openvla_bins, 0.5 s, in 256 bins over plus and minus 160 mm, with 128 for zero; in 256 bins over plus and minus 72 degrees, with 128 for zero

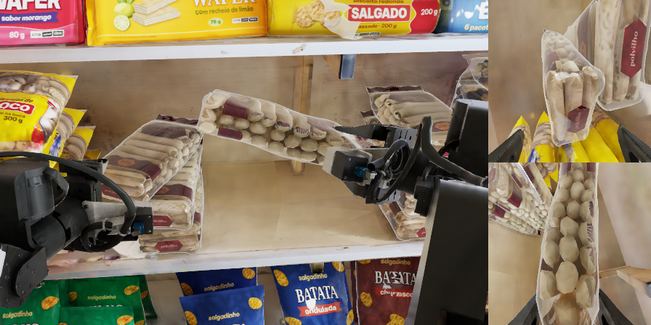R 136 -19 621, -70 -29 66, 18 -96 -23, 50. L -219 46 677, 20 -28 94, -5 95 30, 91. Camera 534, 0 -85 -52

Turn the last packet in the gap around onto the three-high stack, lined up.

128 128 128 128 128 128 122 127 127 128 128 128 128 255
